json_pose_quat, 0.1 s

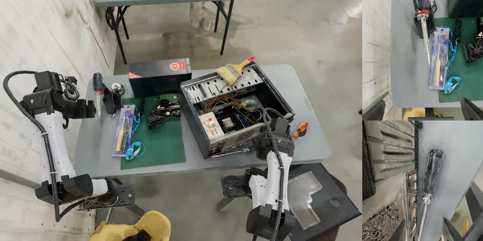R 151 -355 115, 39 -6 -92, -89 -27 -36, 40. L 268 355 307, 46 -1 -89, -1 -100 0, 92. Camera -187 -2 979, 50 -3 -87, -7 -100 -1
{"right": {"position": [0.151, -0.355, 0.115], "rotation": [0.097, -0.777, 0.596, -0.175], "gripper": 0.040}, "left": {"position": [0.268, 0.355, 0.307], "rotation": [0.002, 0.971, -0.003, 0.237], "gripper": 0.092}}

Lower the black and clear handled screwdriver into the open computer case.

{"right": {"position": [0.155, -0.355, 0.109], "rotation": [0.101, -0.745, 0.633, -0.182], "gripper": 0.041}}
